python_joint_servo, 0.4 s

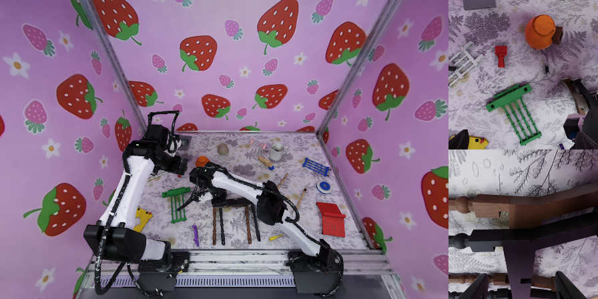R joints 60 145 138 -93 9 -35, 245 66 68, 5 -24 -97, 100 9 3, 60. L joints -5 80 87 -73 4 9, 310 267 254, 39 -11 -91, -26 -96 0, 94. Camera -124 55 882, 64 0 -77, 0 -100 -1
right.servo_j([1.047, 2.528, 2.400, -1.630, 0.160, -0.604])
right.gripper.move(0.060)
left.servo_j([-0.082, 1.399, 1.526, -1.275, 0.062, 0.164])
left.gripper.move(0.094)

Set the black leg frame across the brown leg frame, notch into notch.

right.servo_j([1.043, 2.521, 2.379, -1.639, 0.157, -0.607])
right.gripper.move(0.061)
